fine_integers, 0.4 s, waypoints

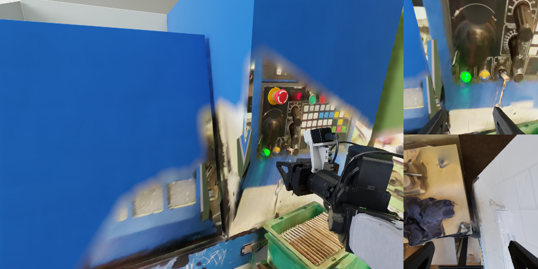R 271 -353 327, 48 -1 -88, 0 -100 2, 92. L 71 574 235, -2 100 0, 100 2 0, 59. Camera -262 179 450, 23 93 -28, 97 -24 0
27120,-35282,32715,30289,55,7763,9200,7076,57369,23465,-11962,-12209,-11867,5855

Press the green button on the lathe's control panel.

27114,-35269,32727,30292,56,7769,9200,7167,57266,23168,-12092,-12204,-11829,5980
